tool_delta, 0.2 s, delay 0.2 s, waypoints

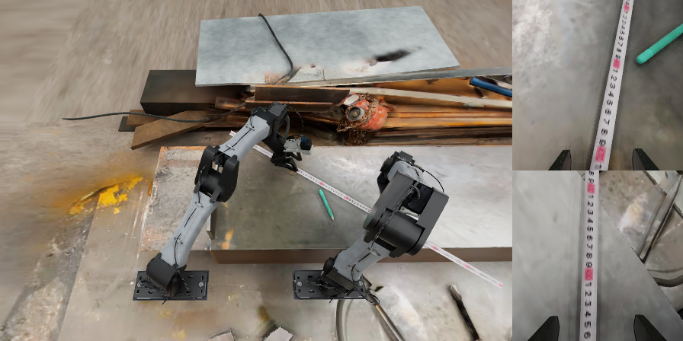R 452 819 279, 44 83 -34, -54 -5 -84, 58. L 151 829 490, 67 68 -30, -37 -5 -93, 47. Camera 871, 1 87 49, 100 -1 0

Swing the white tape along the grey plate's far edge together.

R507491496502503504499 L512501502500505505499
